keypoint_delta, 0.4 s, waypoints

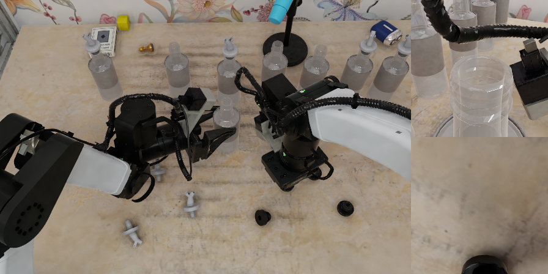R 133 679 317, 0 100 0, 88 0 47, 12. L 10 614 414, 89 16 43, 43 0 -90, 52. Camera 705, -4 85 52, 100 4 0

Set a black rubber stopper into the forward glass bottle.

R501462494492499522471500511 L500501499510499479490499520
